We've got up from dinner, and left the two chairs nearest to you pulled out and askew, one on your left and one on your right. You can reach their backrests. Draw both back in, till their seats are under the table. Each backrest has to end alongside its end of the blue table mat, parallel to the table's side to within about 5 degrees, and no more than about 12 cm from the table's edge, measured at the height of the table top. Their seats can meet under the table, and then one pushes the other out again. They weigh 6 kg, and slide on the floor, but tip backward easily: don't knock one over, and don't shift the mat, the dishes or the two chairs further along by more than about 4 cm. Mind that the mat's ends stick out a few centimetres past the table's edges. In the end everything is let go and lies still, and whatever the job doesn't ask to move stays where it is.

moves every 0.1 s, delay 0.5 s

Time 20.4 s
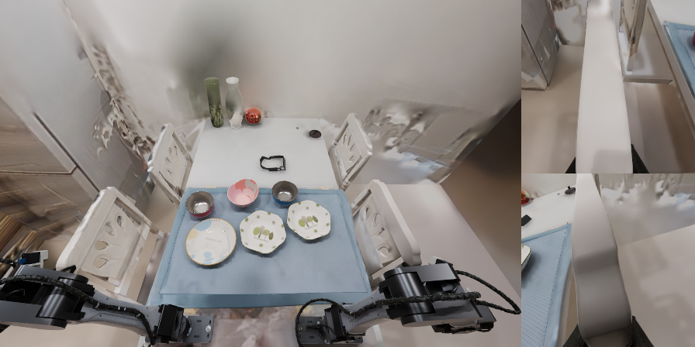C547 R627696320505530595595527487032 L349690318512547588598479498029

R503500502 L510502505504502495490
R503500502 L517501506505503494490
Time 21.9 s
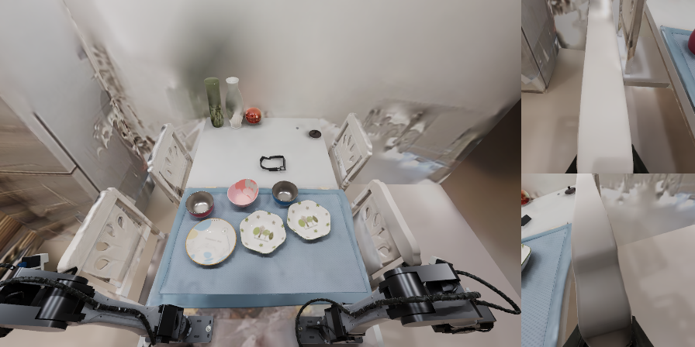C547 R627696320505530595595527487032 L352690317511543590597478498028

R503500502 L572503504501511491490
R503500501 L574504505500512490490
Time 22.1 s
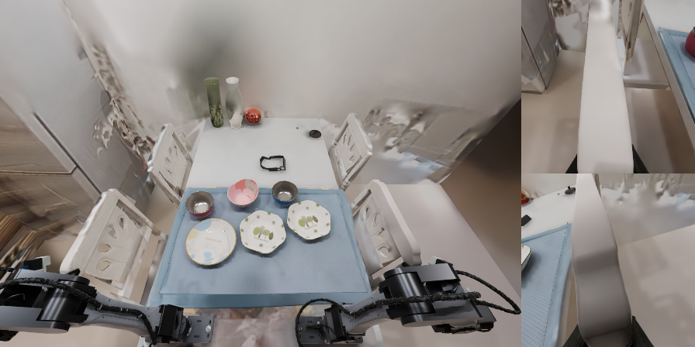C547 R627696320505530595595527487032 L355690315510542590597477499028

R503500501 L576504506500512489490
R503500502 L577505506499513488490
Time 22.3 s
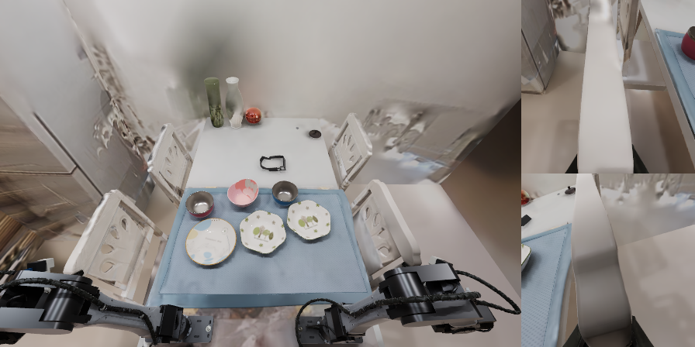C547 R627696320505530595595527487032 L358690314509540591597477500028

R504500502 L578505505499513487490
R503500502 L500500500500500500490
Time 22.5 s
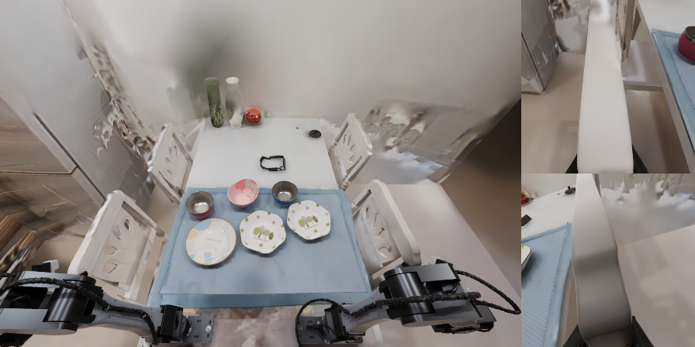C547 R627696320505530595595527487032 L362690313508540591597478501028

R503500501 L500500500
R504500501 L491500503
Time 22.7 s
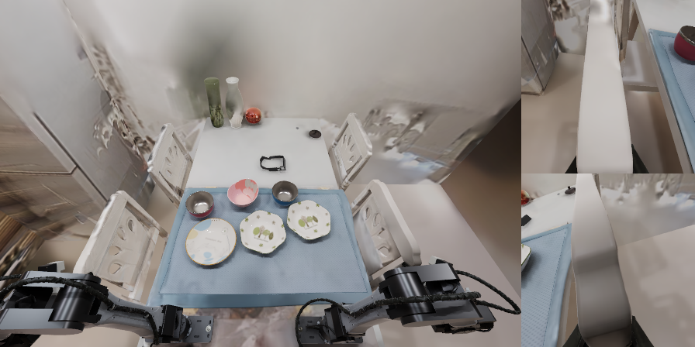C547 R627696320505530595595527487032 L366690313508539592598478501029

R504500502 L494500503
R503500502 L496500503
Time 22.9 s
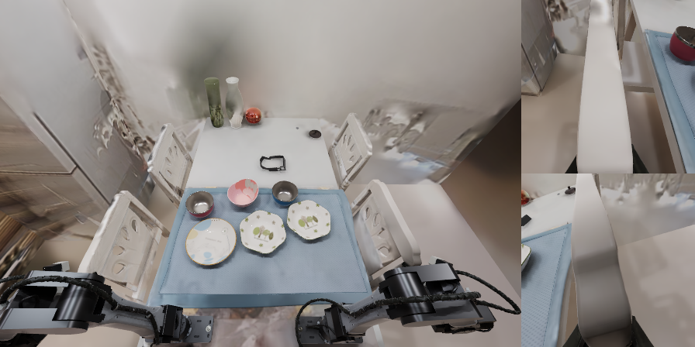C547 R627696320505530595595527487032 L369690313508538592598478501028

R503500501 L497500502
R503500502 L498500502
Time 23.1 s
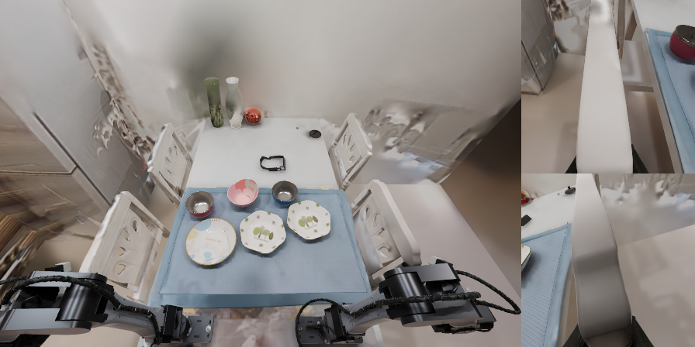C547 R627696320505530595595527487032 L370690312507539592598479501028

R503500502 L498500502
R503500502 L507501502501503497490
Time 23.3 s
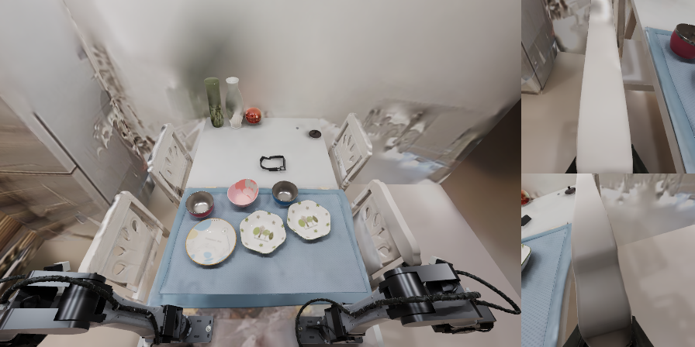C547 R627696320505530595595527487032 L369690313508540591598479501028

R504500502 L516503502500506496490
R503500502 L526503502499509494490
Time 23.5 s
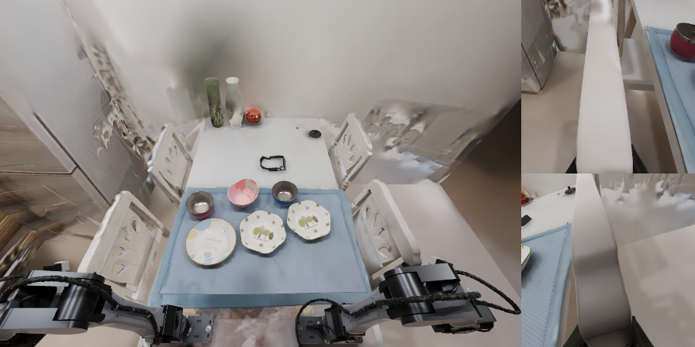C547 R627696320505530595595527487032 L369690313508540591598479500028

R503500502 L535504501498512493490
R503500501 L546504501497515492490
R504500501 L556505502496518491490
R503500502 L561505502497518491490
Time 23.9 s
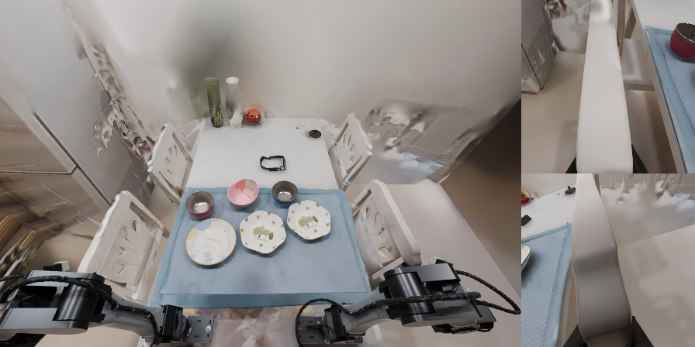C547 R627696320505530595595527487032 L369690313509540591598478500028

R503500502 L567504503497518490490
R504500501 L573504503497519490490
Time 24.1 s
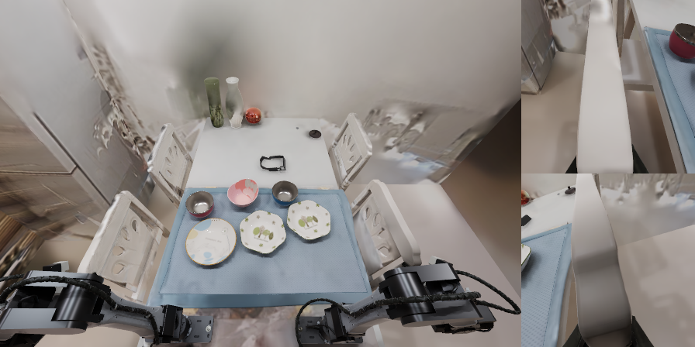C547 R627696320505530595595527487032 L369690313509540591598478500028

R503500501 L577504504497519490490
R503500502 L578504505496520490490
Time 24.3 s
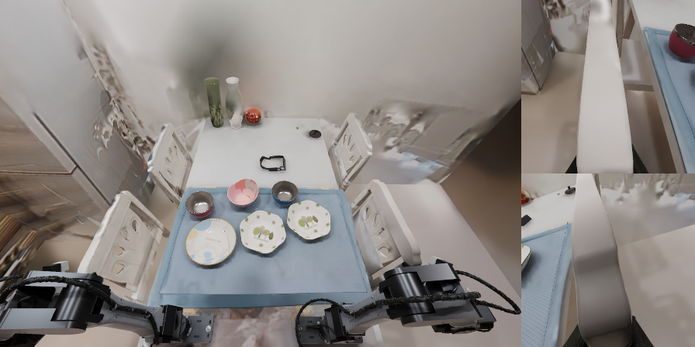C547 R627696320505530595595527487032 L369690313509540591597478500028

R503500502 L578504506496520489490
R504500501 L574504505495520489490
R503500501 L571504504495519489490
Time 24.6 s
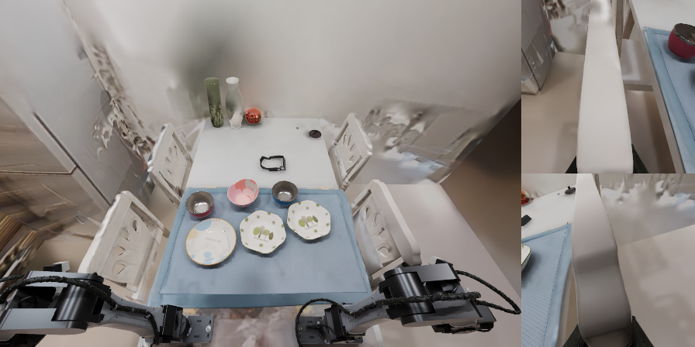C547 R627696320505530595595527487032 L370690313509539591598478499028

R503500502 L558503502495515491490
R503500502 L546503500496511492490
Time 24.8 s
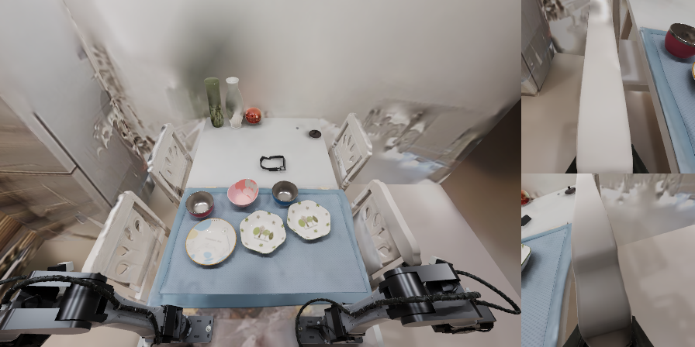C547 R627696320505530595595527487032 L373690313510539592598478499029

R503500501 L531502502497508494490
R503500501 L518501505498504496490
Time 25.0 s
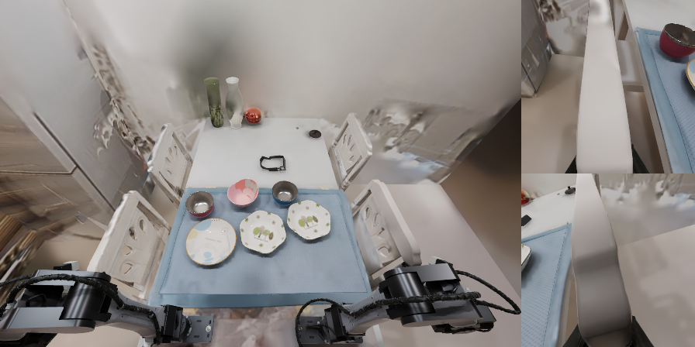C547 R627696320505530595595527487032 L376690313511538592598478498029

R504500502 L510500506498502498490
R503500502 L503499507499500499490
